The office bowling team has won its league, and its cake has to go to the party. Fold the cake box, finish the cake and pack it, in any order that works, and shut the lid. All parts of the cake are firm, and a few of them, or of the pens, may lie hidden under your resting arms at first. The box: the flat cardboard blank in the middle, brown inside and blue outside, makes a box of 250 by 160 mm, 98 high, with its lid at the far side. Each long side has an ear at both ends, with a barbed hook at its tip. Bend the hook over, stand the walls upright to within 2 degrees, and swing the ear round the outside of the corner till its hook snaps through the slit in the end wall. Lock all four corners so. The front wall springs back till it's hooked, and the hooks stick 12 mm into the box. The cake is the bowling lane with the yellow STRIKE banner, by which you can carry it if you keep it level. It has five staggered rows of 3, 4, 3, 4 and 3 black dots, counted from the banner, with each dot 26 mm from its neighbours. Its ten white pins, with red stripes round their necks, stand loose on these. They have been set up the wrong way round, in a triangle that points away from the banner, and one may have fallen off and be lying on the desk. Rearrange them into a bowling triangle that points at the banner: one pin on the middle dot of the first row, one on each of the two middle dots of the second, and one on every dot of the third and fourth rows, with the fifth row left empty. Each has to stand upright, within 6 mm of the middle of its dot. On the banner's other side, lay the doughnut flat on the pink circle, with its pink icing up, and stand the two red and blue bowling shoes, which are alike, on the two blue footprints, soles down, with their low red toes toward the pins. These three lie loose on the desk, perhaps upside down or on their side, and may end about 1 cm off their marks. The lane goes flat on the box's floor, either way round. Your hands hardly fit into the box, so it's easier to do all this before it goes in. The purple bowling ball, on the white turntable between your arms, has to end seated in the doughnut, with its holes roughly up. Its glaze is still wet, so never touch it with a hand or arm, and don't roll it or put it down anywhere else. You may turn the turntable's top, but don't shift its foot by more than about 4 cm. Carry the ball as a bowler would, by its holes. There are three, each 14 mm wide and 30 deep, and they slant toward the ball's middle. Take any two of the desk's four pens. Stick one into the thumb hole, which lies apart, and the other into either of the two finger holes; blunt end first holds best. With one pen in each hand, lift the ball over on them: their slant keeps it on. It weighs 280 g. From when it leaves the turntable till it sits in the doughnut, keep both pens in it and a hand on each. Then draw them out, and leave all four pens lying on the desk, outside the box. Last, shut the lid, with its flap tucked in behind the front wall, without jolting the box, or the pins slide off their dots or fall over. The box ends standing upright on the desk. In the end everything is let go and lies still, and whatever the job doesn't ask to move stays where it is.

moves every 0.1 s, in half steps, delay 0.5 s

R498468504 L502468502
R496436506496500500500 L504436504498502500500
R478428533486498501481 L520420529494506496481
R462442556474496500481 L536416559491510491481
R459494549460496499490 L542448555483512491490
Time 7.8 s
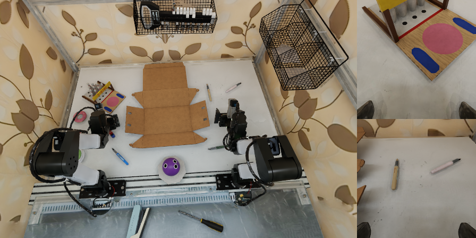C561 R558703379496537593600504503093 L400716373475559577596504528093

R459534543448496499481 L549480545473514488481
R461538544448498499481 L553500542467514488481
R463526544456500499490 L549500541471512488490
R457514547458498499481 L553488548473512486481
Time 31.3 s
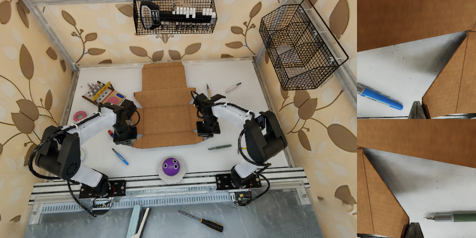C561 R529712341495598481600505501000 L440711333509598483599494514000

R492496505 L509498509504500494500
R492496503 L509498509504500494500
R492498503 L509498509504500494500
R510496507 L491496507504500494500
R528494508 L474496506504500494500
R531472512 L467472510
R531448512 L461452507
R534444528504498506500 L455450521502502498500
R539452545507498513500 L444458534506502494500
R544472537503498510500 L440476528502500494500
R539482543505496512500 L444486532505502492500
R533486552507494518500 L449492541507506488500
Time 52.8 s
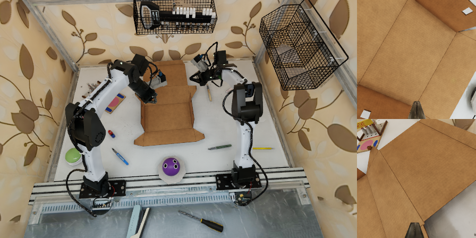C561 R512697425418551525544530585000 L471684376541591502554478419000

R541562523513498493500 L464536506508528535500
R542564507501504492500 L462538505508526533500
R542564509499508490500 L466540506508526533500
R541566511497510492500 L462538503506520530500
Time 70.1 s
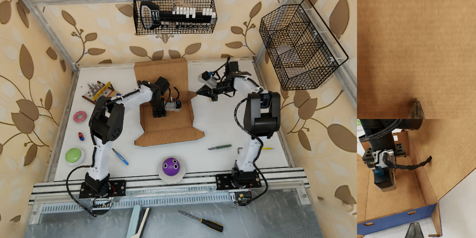C561 R519688392412547511515505599000 L476720378518598503511501401000

R518508443498540476500 L506528496
R520510443498542476500 L506528496
R520512443496542476500 L506528496
R522516443496544476500 L506530496
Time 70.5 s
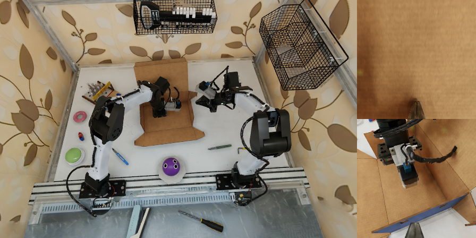C561 R518688377418554519526507596000 L476720378518598503511501401000

R524522441495546478500 L506530496
R526530440493548478500 L506530496
R528542444491548477500 L506530494
R527550450491550477500 L506528494
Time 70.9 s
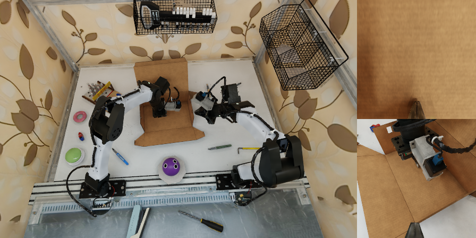C561 R516687363424560525537507593000 L476720378518598503511501401000

R529556454491550477500 L506530496
R531544480495546482500 L506528496
R533544490499546484500 L506530496
R530546494501546484500 L506530496
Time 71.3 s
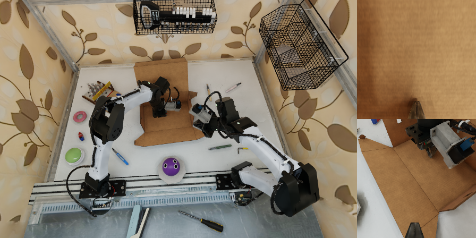C561 R514688348432566531546506589000 L476720378518598503511501401000

R525550488501542484500 L506528496
R524538498505538488500 L506528496
R525532518507536492500 L506528496
R524530530510532497500 L506530496
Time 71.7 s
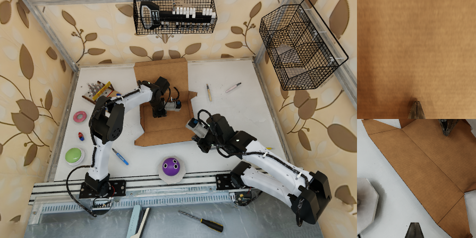C561 R513695335440573532555508583000 L476720378518598503511501401000

R518526535512526499500 L506528496
R512518535514520501500 L506530496
R506508534516518503500 L506530496
R504506534516516505500 L506530496
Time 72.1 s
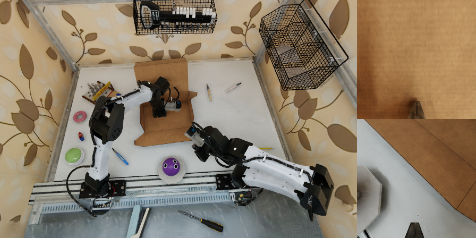C561 R514703327448579532562509578000 L476720378518598503511501401000

R504504534516514503500 L506528496
R507498539520516499500 L506530496
R513492545522516497500 L506530496
R513492543522516497500 L506530496
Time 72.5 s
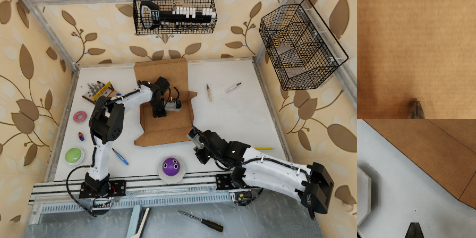C561 R516708327451581534566509574000 L476720378518598503511501401000

R513492539520516497500 L506528496
R512494537518514497500 L506528496
R512492535518514499500 L506530496
R512492533516514499500 L506530496
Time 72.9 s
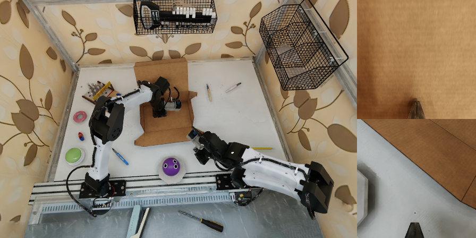C561 R515710327451580535567509574000 L476720378518598503511501401000

R512494533516514499500 L506528496
R512494533516512497500 L506528496
R512494533516512497500 L506530496
R512494533516512499500 L506528494
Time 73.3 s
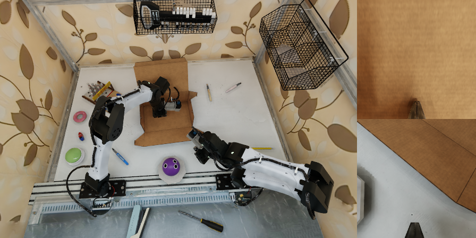C561 R516709328452580537568507573000 L476720378518598503511501401000

R512494533516514499500 L506530496
R512494533516512499500 L506530496
R512494533516512499500 L506528496
R512494533516512499500 L506530496
R510494531516512499500 L506530496
R510494531516512497500 L506528496
R509496523512508499500 L506528496
R505496516508506499500 L506530496
R503496510506504500500 L506530496
R505498512506504498500 L506530496
R505496514508506501500 L506528496
R507496518508508499500 L506530496
R509494521510508499500 L506528496
R509496521510508499500 L506530496
R508494525512510499500 L506530496
R510496527512510497500 L506530496
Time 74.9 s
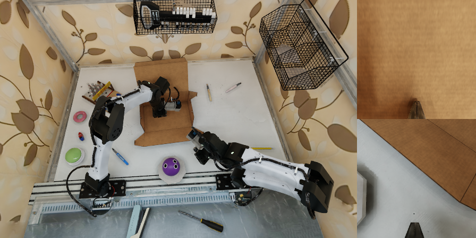C561 R515710327451580535567508574000 L476720378518598503511501401000

R510494529512512497500 L506530496
R510492531514512499500 L506530496
R510490533516512499500 L506528496
R510490535516514499500 L506528496
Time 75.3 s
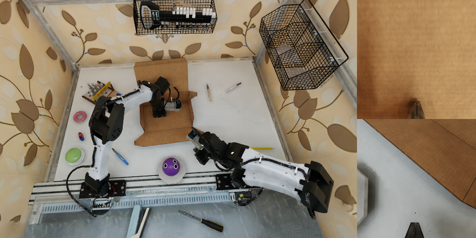C561 R515710327451580534567509574000 L476720378518598503511501401000

R512492535516514497500 L506528496
R512492537518514499500 L506530496
R511490539518514499500 L506530496
R511490541518516499500 L506528496
R513492541520516497500 L506528496
R511490541520516497500 L506528496
R511490541520516499500 L506530496
R511490539518516499500 L506530496
R512490537518514499500 L506530496
R512492535516514499500 L506530494
R512492535516514499500 L506530496
R512492535516514499500 L506530496
R512492535516514499500 L506530496
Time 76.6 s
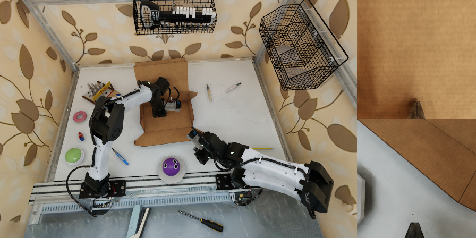C561 R516710328452580536567507573000 L476720378518598503511501401000

R512492535516514499500 L506528496
R512492533516514499500 L506530494
R512492533516514499500 L506528496
R512492533516514499500 L506528496
R512494535516514499500 L506530496
R512494535516514499500 L506530496
R510494531514512497500 L506530496
R510494529514510499500 L506530494
R510494527512510499500 L506530496
R510492527512510499500 L506530496
R510496525512510497500 L506528496
R510494525512510497500 L506530496
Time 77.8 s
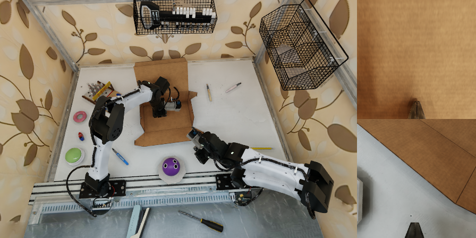C561 R516710328452579538568506573000 L476720378518598503511501401000

R508494525512510499500 L506528496
R510494525512510499500 L506530496
R508494525512510499500 L506528496
R508494525512510499500 L506530496
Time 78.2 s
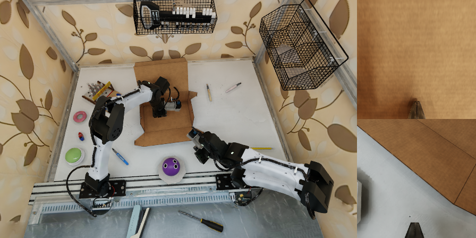C561 R516709329452579539569506572000 L476720378518598503511501401000

R508496525512510497500 L506530496
R510494525512510499500 L506530496
R507496518508508499500 L506530496
R505496512506504500500 L506528496
R503498508 L506528496
R503498510504504500500 L506528496
R505500510504504498500 L506530496
R505500512506504498500 L506530496
R507498514506506498500 L506528496
R507496516508506499500 L506528496
R509496519508508499500 L506530496
R509496519510508499500 L506530496
R511496521510508497500 L506530496
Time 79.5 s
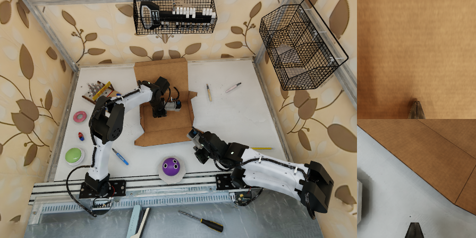C561 R516709329452579538568506573000 L476720378518598503511501401000

R511496523510510497500 L506530496
R511498523510510497500 L506528496
R511496523510510497500 L506528496
R510494525512510499500 L506528496
R512494527512510497500 L506530496
R512494529514512497500 L506528496
R512494527512510497500 L506530496
R510494527512510497500 L506528496
R510494525512510499500 L506528496
R510494525512510499500 L506530496
R508492525512510499500 L506530496
R510496525512510497500 L506528496
R510496525512510497500 L506530496
R510494525512510499500 L506530496
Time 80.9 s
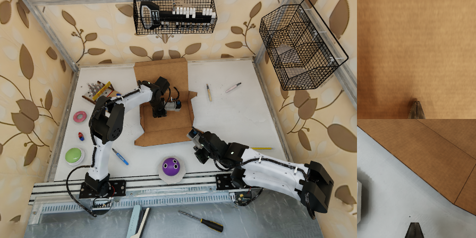C561 R516709329452579539569506572000 L476720378518598503511501401000

R510494525512510499500 L506528496
R508494525512510499500 L506528496
R509496523510510497500 L506530496
R511496523510510497500 L506530496
R510494525512510499500 L506530496
R510492525512510499500 L506530496
R508494525512510499500 L506530496
R509496523510510497500 L506528496
R510508525512508497500 L506530496
R510518529512506499500 L506528496
R512528529512506499500 L506528496
R510530529512504499500 L506528496
R502522536512502501500 L506530496
R497514544514500503500 L506530496
R492504554514500505500 L506530496
R490496557514500505500 L506530496
R488486561514500505500 L506530496
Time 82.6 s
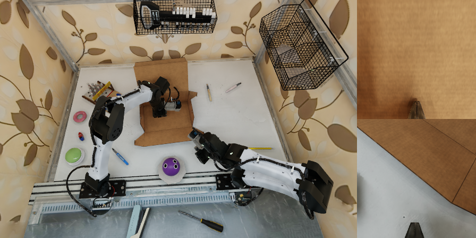C561 R517714330454580540569504572000 L476720378518598503511501401000

R486478565516500505500 L506528496
R484456565516500507500 L506530496
R486440561516500505500 L506530494
R488428559516500505500 L506528496
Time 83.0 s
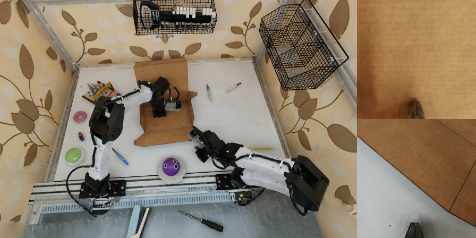C561 R518719333456581539570504572000 L476720378518598503511501401000

R488422559516502503500 L506530494
R491420570516504503500 L506528494
R495426572516504501500 L507530492
R499442570512504499500 L506530494
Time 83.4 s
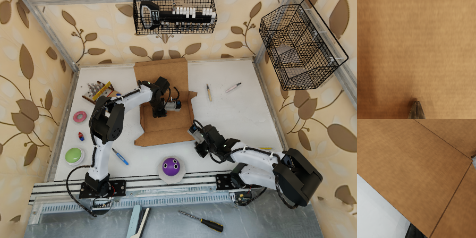C561 R518719339455581538569504572000 L476720378518598503511502401000

R500454566510502497500 L507530492
R500464562508502497500 L507530492
R502468556510504497500 L506530494
R503474550510504497500 L507530492
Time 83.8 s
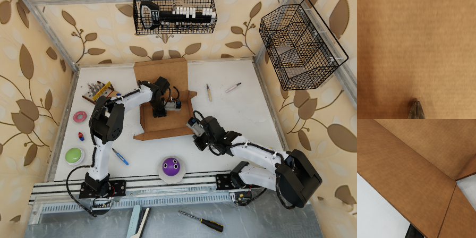C561 R515710345453579539568505573000 L476720378518598504511502401000

R505478540510504497500 L506528494
R505478540510504499500 L506528494
R505478540510504499500 L506530494
R505478544510504499500 L506530494
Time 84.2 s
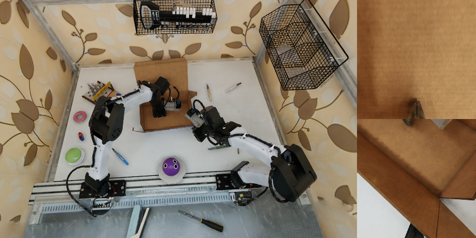C561 R514705353453579540568505573000 L476720378518598504511502401000

R505478546510506499500 L507530492
R505478542510506499500 L506528494
R506480536510506497500 L506528494
R506480532512506497500 L507530492
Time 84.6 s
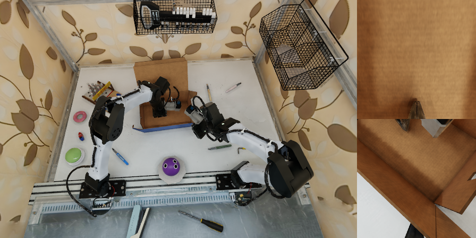C561 R514704355453579539568505573000 L476720378518598504511502401000

R508482529512506497500 L506528494
R508482529512506499500 L506528494
R508482529512506499500 L506528494
R508482529512506499500 L507530492
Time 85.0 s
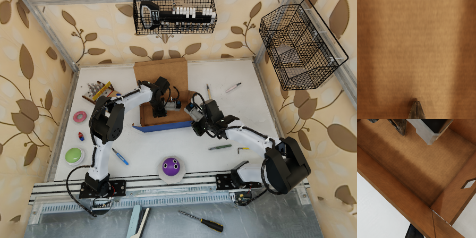C561 R513703358452579539568505573000 L476720378518598504511502401000

R508482529512506499500 L507530492
R508482529512506499500 L506530494
R506482526512504499500 L506528494
R504482524510504499500 L507530492
R503486518508504499500 L506530494
R501488514506504498500 L507530492
R501490512506504498500 L507530492
R501490512506504498500 L506528494
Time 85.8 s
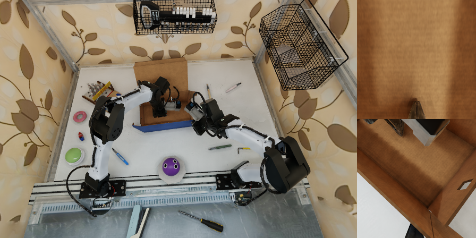C561 R514703359453579540568504573000 L476720378518598504511502401000

R501490512506502500500 L506530494
R499490512 L506530494
R499490512 L506528494
R501490512506504498500 L506530494
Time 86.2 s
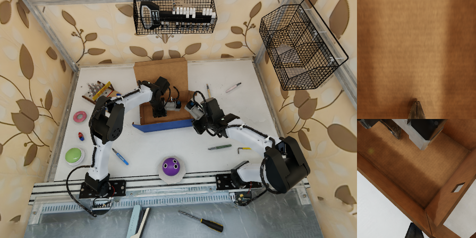C561 R514702360453578541568503573000 L476720378518598504511502401000

R501490512506504498500 L507530492
R501490512506504500500 L507530492
R499490512 L506528494
R499490512 L507530492
R503496490 L505500492
R506502466 L505470492
R508502466 L505468492
R509496454 L504440494
R511490451 L506414498
R511496453494504496500 L508420501
R543502455490504493500 L504418496
R573510461487506491500 L501416492
R591508460487504491500 L502404494
R574522471487500491500 L503386488508500497506
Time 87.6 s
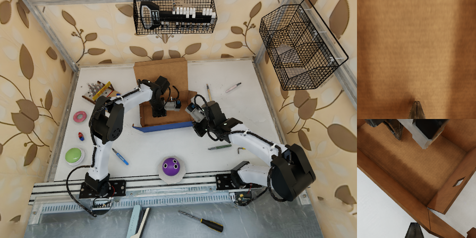C561 R514699357452575545568500573000 L475718378516599502511500401000

R547542479483492491500 L498378476510500495506
R521550479480490493500 L496396472510500497506
R510560477482490495500 L495404454520500493515
R502566472486492497500 L492420433529500492515
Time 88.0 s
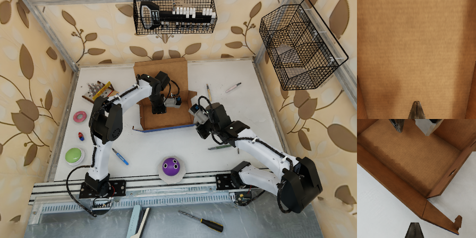C561 R519694354453574548571499571000 L476711378516599500511499401000

R500578474488492497500 L490432415535500490508
R497560480490496499500 L501438450533498488500
R495530492498496502500 L508442466535496484514
R490506501504496504500 L506450466535494484514
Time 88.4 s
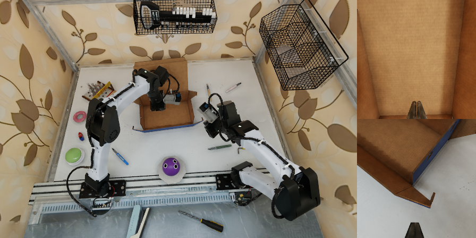C561 R528696354456577547572499569000 L475701376516599502510501401006

R490500503506496506500 L496456440535494486508
R492504499 L503448452533496486500
R494510494 L505444456535496484514
R497514490 L503454456535494484513
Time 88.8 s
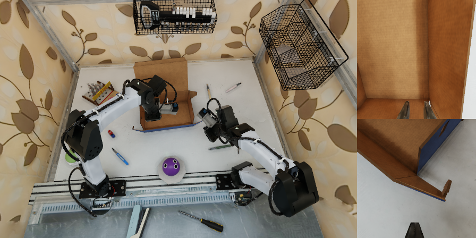C561 R528704352457580542571501571000 L472695361516598511508510401020

R499516488 L495464448533494486507
R499516486 L501462456529494486500
R499518486494498500500 L505476486523492485500
R501518486494498500500 L508494505517492487500
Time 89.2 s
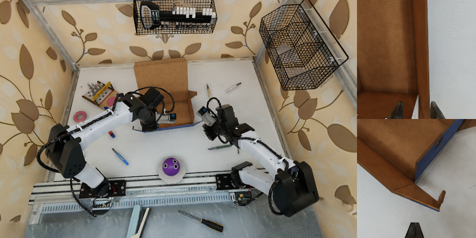C561 R527702354455577545570499571000 L470693351518596522507521403034

R501518486494498500500 L507508509511492489500
R501518486494498500500 L512504507509496489500
R501518486494498500500 L515496509509496487500
R501518486494498500500 L517492509511498487500
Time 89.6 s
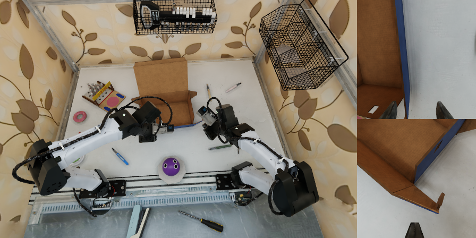C561 R527702355454576546570499571000 L469691340521592532507531405044

R501516486 L517484513513498489500
R499512490 L517476519515498489500
R498506494 L516470525517496489500
R498504494 L514470525517496489500
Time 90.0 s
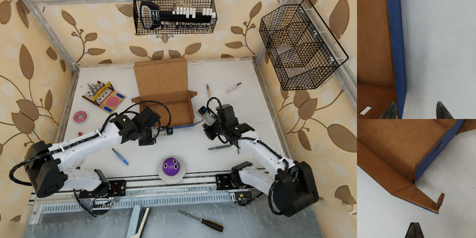C561 R527702355454576546570499571000 L468696340520592534509533406044

R498504494 L513472521515498489500
R498504494 L513474517513498491500
R498504496 L511476513511498491500
R500504496 L509478511509498491500
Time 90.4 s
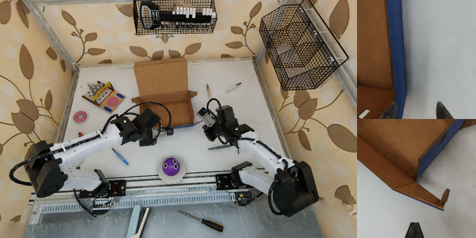C561 R527704353454577545570500572000 L468697340521591536509534407044

R500504496 L509478509509498491500
R500504496 L509478509509500491500
R498504496 L509478509509500491500
R498504496 L509478509509500493500
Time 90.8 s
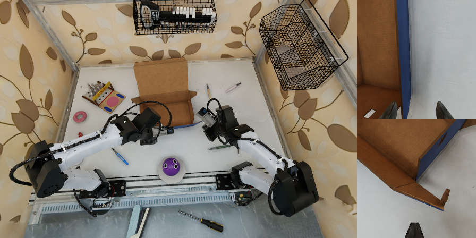C561 R527704353454577545570500572000 L469696342521590538510537408044

R500504496 L511476509509500491500
R500504496 L509476509509500491500
R500502496 L509478509509500491500
R498502496 L509478509509500491500
L511478509509500491500
L509476509509500493500
L508482507506500494500
L504488504504500496500
L504492504
L504492504
L504492502
L506490504
L506488504
L506486506504500496500
L508484507504500494500
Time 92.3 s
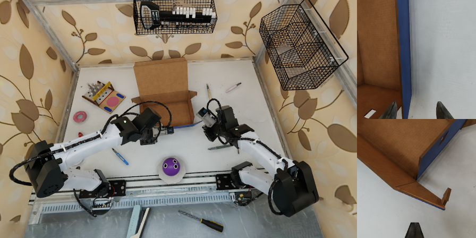C561 R527704353454577544570500572000 L469696342521590539510537408044

L508482507504500494500
L510480507507500492500
L510478507507500492500
L512476507507500492500
L511474509509500491500
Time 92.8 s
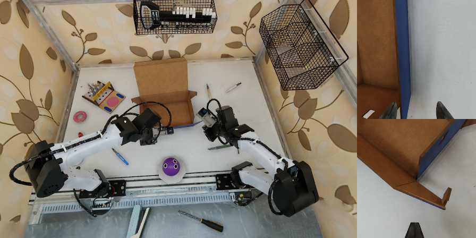C561 R527704353454577544570500572000 L468697342520590538510537408044

L511474509509500491500
L511472511509500491500
L513470511509500491500
L513470511509500491500
L513470511509500491500
L513470511509500491500
L513470511509498491500
L513470511509500491500
L511472511509500491500
L511472509509500491500
L511472509509500491500
L511474509509500491500
L511476509507500492500
L509476509507500492500
L510476507507500492500
L510476507507500492500
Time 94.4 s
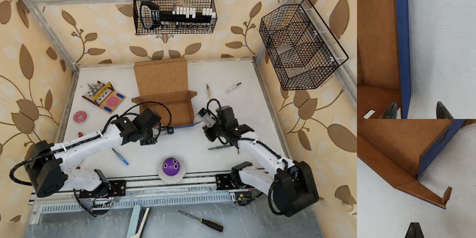C561 R527704353454577544570500572000 L469697342521590539510537408044

L510476507507500492500
L510476507507500492500
L510476507507500492500
L510478507507500492500
L510484507504500494500
L508490507
L506494504
L506496504
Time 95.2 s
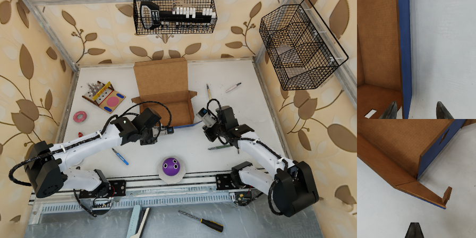C561 R527704353454577544570500572000 L469696342522589540511538408044

L504496502
L504496502
L504496502
L504496502
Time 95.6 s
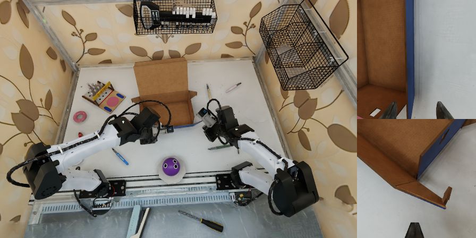C561 R527704353454577544570500572000 L469694343524588541512540409044

L504496502
L504496502
L504496502
L504498502
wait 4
L497512512492498499500
L493522522482496499500
L492536526484496499500
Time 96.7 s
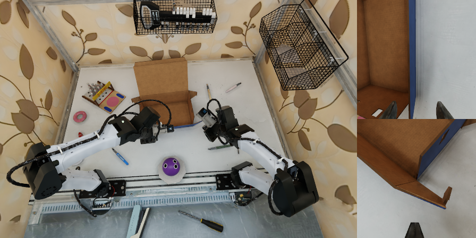C561 R527704353454577544570500572000 L470693343524588542512540409044

L493548518486500501500
L498546504490504501500
L498546500492506501500
L494548496492504503500
L488552495492504503500
L486552493490502505500
L487546491490502505500
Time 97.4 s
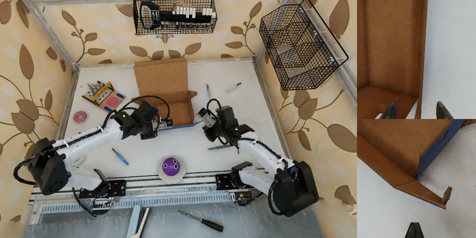C561 R527704353454577544570500572000 L469695348524589539516536408044

L489546491492502505500
L489548491492504505500
L487548489492502505500
L487544489490502505500
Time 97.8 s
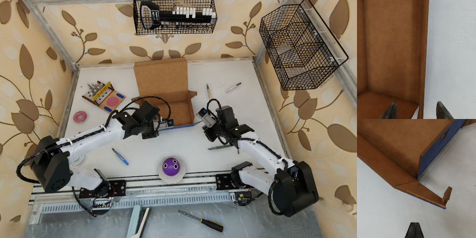C561 R527704353454577544570500572000 L470697350526588539516536408044

L487538487490502505500
L487536487492502505500
L485536485492502505500
L485534485492502505500
